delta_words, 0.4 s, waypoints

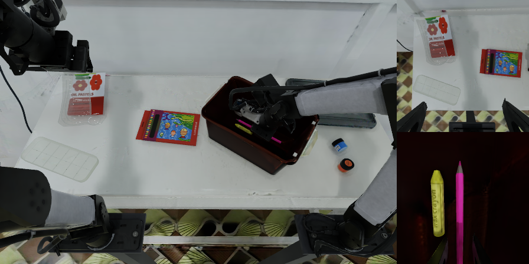R 212 633 457, -2 93 38, 54 -30 78, 27. L -273 333 399, 1 88 48, 100 1 -2, 92. Camera 654, 1 82 58, 100 -2 0

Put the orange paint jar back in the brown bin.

R left 3 up 68 away 7 tipaway 4 ccw 1 tipleft 4 open 1 L right 0 tipaway 0
